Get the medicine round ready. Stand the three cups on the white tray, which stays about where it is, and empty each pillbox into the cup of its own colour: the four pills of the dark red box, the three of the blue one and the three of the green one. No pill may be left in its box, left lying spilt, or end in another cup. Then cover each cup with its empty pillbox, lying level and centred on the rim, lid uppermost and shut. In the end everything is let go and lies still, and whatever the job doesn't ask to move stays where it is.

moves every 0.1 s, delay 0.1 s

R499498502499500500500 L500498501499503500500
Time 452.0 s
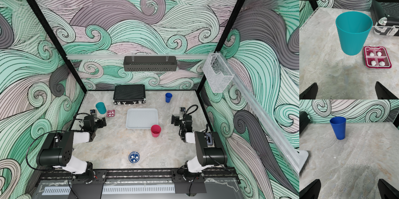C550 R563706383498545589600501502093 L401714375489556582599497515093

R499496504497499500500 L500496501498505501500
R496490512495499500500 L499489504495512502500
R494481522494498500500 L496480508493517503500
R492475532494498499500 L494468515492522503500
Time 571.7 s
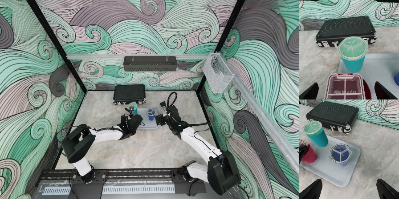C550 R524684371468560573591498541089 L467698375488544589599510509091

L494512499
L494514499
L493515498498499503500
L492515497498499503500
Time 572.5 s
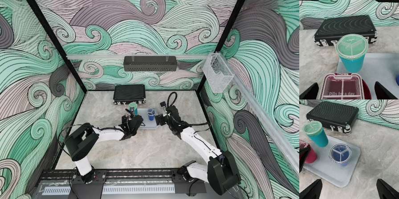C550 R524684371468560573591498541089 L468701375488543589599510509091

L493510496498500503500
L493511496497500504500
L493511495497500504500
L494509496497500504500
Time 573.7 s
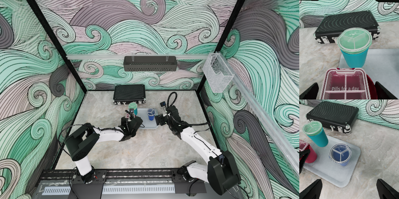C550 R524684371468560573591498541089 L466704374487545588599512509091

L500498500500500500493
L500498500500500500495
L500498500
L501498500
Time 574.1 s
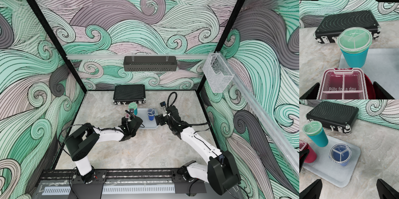C550 R524684371468560573591498541089 L466704374486545588599513509085

L501497501
L501497501
L501497501
L501497501
L501497501
L501497501
L501497501
L501497501
L501497501
L501497501
L501497501501500499504
L501496501
L500496500501500499507
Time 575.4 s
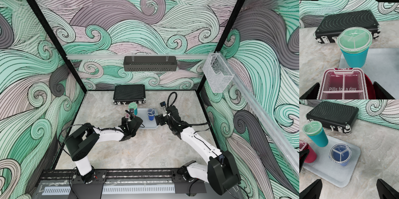C550 R524684371468560573591498541089 L466704374486545588599513509088

L500495500501500499505
L500496500
L500496500
L500496500
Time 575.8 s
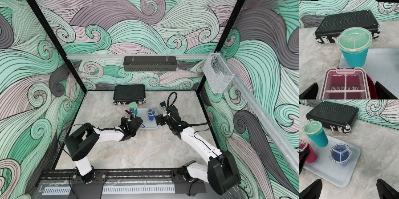C550 R524684371468560573591498541089 L466704374486545588599513509092

L500496500
L500496500
L500497500
hold
hold
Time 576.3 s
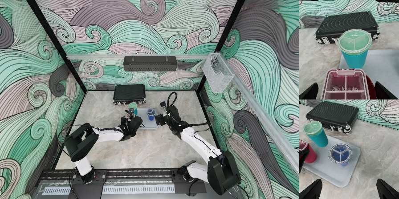C550 R524684371468560573591498541089 L466703374487545588599512509092

hold
hold
L500501500500500500468
L500500500500500500468
L500501500500500501482
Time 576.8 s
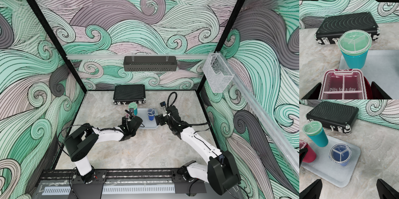C550 R524684371468560573591498541089 L466702374487544589599512509079

L500502500499500500483
L500503499499500501495
L500503499499500501495
L500502500499500500495
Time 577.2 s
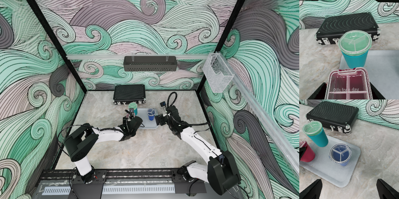C550 R524684371468560573591498541089 L466702374486544589599512509066

L500502500499500500505
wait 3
L500500500
L500498500
L498497500500500503500
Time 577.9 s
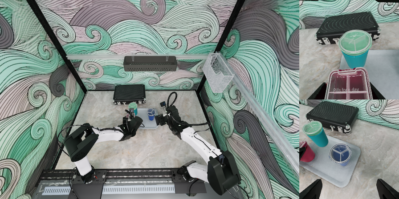C550 R524684371468560573591498541089 L466702374486545588599513509066

L496496501500500504500
L495498501500500505500
L495500501500500505500
L495501501500500504500
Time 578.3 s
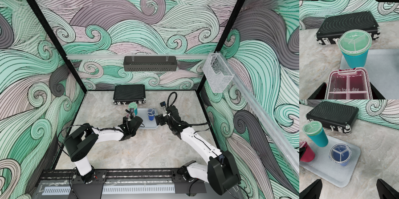C550 R524684371468560573591498541089 L466702374486545588599515508066

L495503501500499503500
L495503500500499503500
L495503500
L495503500
L495503500
L494503500
L495503500
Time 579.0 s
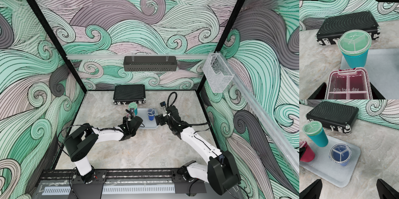C550 R524684371468560573591498541089 L466702374486545588598516508066

L495503500
L497503500
L498504499
L499504499
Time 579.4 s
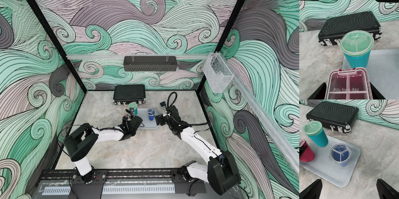C550 R524684371468560573591498541089 L465702375484544588598518509066

L499503499
L500503499
L500503499
L500503499
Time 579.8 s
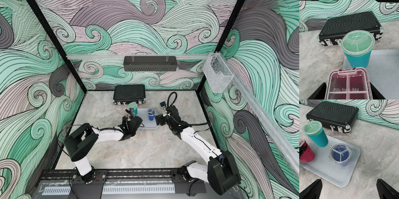C550 R524684371468560573591498541089 L464702375484544588598517509066

L500503499
L500503499
L500503499
L500503499
L500503499
L500503499
L500503499499500500514
L500503499499500500506
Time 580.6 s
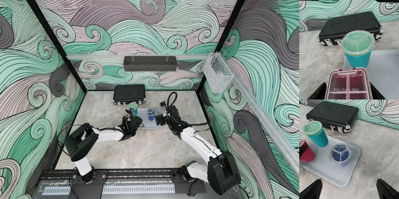C550 R524684371468560573591498541089 L464702375484543589598517509069

L500502499
L500502499
L500502499
L500502499
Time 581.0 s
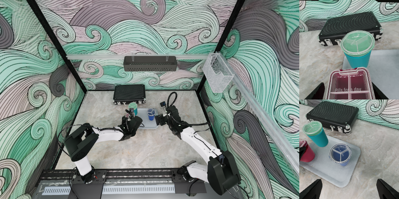C550 R524684371468560573591498541089 L464702375484543589598517510072

L500502499
L500502499499501501518
L500502499499501501518
L500501500499501501511
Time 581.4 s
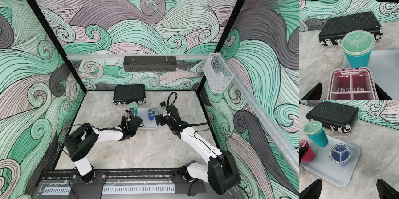C550 R524684371468560573591498541089 L464702375484544588598517510089

hold
hold
hold
hold
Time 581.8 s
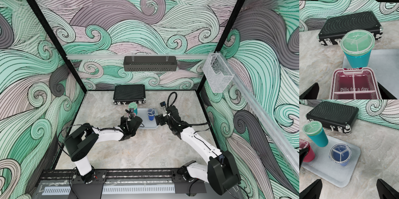C550 R524684371468560573591498541089 L464702374484544588598517509090

hold
hold
hold
hold
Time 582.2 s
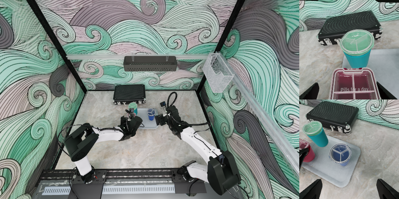C550 R524684371468560573591498541089 L465702374484544588598517509090

hold
hold
hold
L500500500501500500488
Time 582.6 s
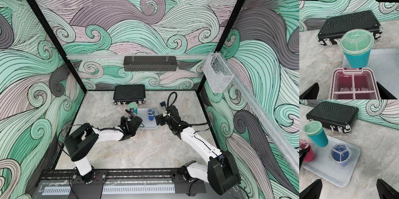C550 R524684371468560573591498541089 L465702374485544588598517508090

L500500500500499500488
L499500500500499500493
hold
hold
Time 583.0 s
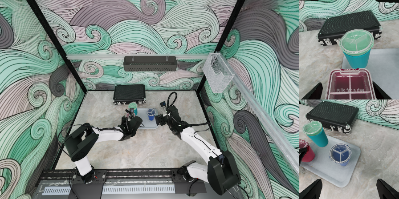C550 R524684371468560573591498541089 L465702374485544588598517508079

hold
L500498500
L500497500
L500496500
L500495500
L500495500
L500496500
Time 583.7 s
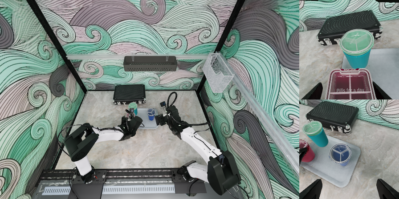C550 R524684371468560573591498541089 L465702374484545588598518509079

L500496500
L500496500
L500496500
L501496500
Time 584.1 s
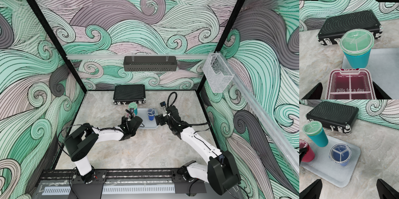C550 R524684371468560573591498541089 L465702374484545588598518509079

L500496500
L501496500
L501496500
L501496500
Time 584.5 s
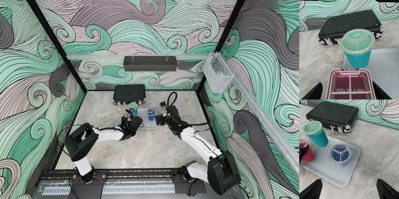C550 R524684371468560573591498541089 L464702374483545588598518509079

L502496500
L502497501
L502497501
L502496501
L501496500
L501494500
L501493500
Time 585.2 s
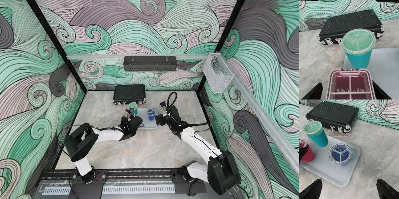C550 R524684371468560573591498541089 L464702374483545588598519509079

L501490501501501499505
L501487501502501498505
L503484502502501498510
L504481503503501497507
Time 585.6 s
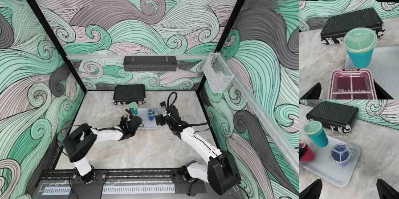C550 R524684371468560573591498541089 L463701373482546587597521509086

L505481504503501496507
L506482505504501496500
L507483505504501495500
L507485506504501495500
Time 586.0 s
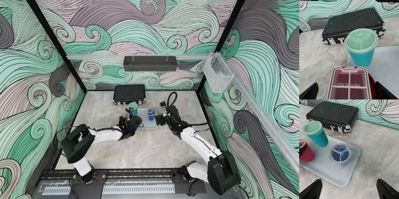C550 R524684371468560573591498541089 L462700373482547586597522509092

L507485506504500495500
L508484506505500495500
L508485506505501494500
L506487505504501495500
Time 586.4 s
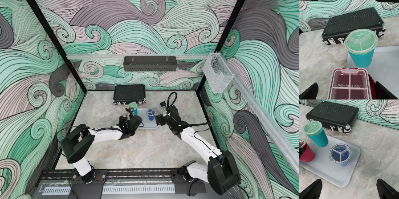C550 R524684371468560573591498541089 L463699373482546587597522509092

L505490504504500496500
L504494503502500497500
L503498502
hold
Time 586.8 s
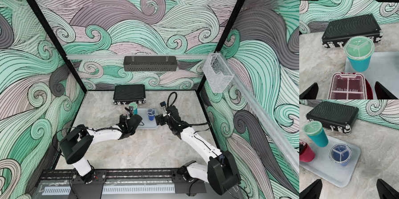C550 R524684371468560573591498541089 L464696374484544588598518509092

hold
L500502500
L500502500
L500502500
L500502500
L500502500
L500502500
L500502500
L500502500
L501503500
L502503500500501501500
L503505500500502501500
L504507500
L503511500499503501500
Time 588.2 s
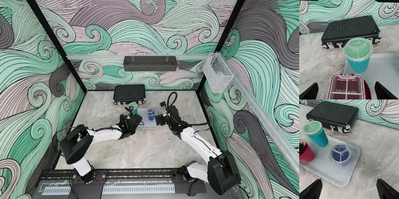C550 R524684371468560573591498541089 L465695375485544589598516509092

L502515499499503502500
L500518498498502502500
L498521497498501503500
L497520497498501503500
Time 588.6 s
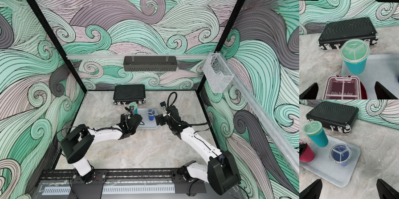C550 R524684371468560573591498541089 L466697375487543589599515508092

L496520496498501503500
L496520497498501503500
L496519497498501503500
L496518497498501503500
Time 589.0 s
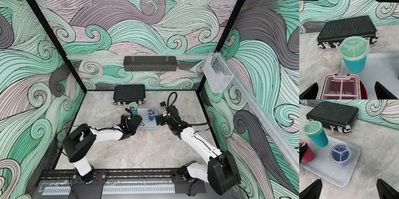C550 R524684371468560573591498541089 L466699375487543589599515507092

L495516496498500503500
L495513496498500503500
L495513496498500504500
L495513496498500504500
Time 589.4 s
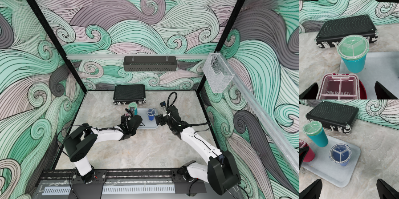C550 R524684371468560573591498541089 L466700375487543589599515507092

L495513496498500504500
L495511497498500503500
L496510497498500503500
L497509497498500502500
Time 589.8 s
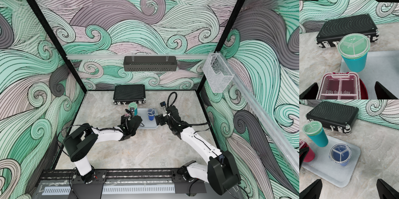C550 R524684371468560573591498541089 L466701375487543589598516507092

L498507498
L499507498
L500506498
L500506498
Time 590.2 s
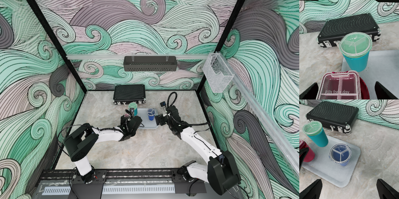C550 R524684371468560573591498541089 L465701375485542589598518508092

L500505498
L500505499
L500504499
L500504499
L501504499
L501504499
L501504499
L501504499
L501503499
L502503499
L502503499
L502502499
L502502499
L502502499
L502502499
L502502499
L501502499
L501502499
L501502500
L502502499
L502501499
hold
L501499500
L501497500
L501495500
L501493500
L501491499
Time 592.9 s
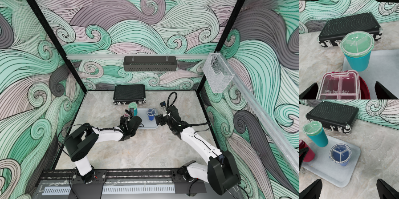C550 R524684371468560573591498541089 L464702375484543589598518508092

L501488499
L502487500
L503485501
L504484502502501497500
